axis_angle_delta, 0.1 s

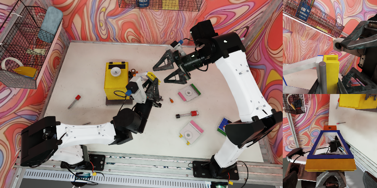R 274 -25 348, -15 85 -51, 6 -51 -86, 91. L 260 4 325, 93 -28 22, -35 -82 45, 24. Camera -87 24 853, 48 3 -88, 6 -100 0

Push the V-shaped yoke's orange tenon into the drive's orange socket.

right gripper: 9.1
left position: -0.1 0.0 0.4; rotation: -0.48 -0.39 -0.78 0.9; gripper: 0.0
